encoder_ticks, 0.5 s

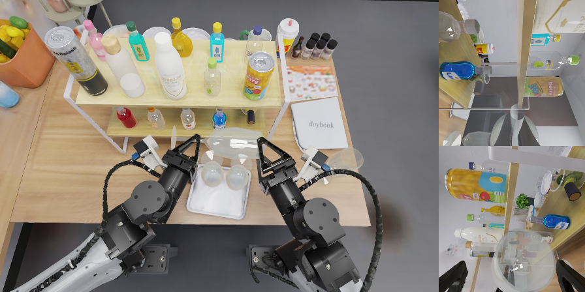R joints 28 28 35 -9 3 83, 238 -117 335, 91 42 -4, 2 -13 -99, 93. L joints -49 49 36 10 -25 -90, 266 31 324, 91 -41 -5, 4 -4 100, 8. Camera 46 -16 828, 38 -1 -93, 1 -100 2
2362,2362,2442,1944,2080,2989,93,1486,2605,2458,2162,1758,1024,8

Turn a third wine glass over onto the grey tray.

2126,2390,2566,1652,2001,2721,93,1372,2531,2460,2042,1740,1184,0
